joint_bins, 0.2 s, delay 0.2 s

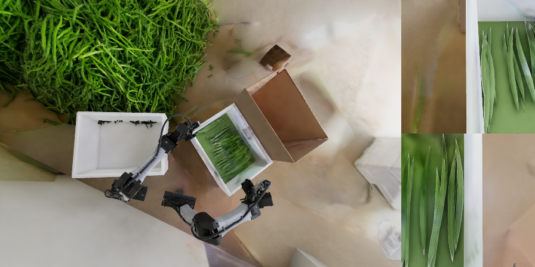R joints -61 110 95 -50 -8 -17, 251 -564 332, 34 -30 -89, -66 -75 1, 60. L joints -26 120 95 -15 13 11, 508 -121 333, 58 -53 -63, -68 -73 -1, 60. Camera 362 -82 1232, 14 -10 -99, 25 -96 13

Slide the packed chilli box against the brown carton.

128 129 130 126 129 128 168 128 128 129 127 127 127 166
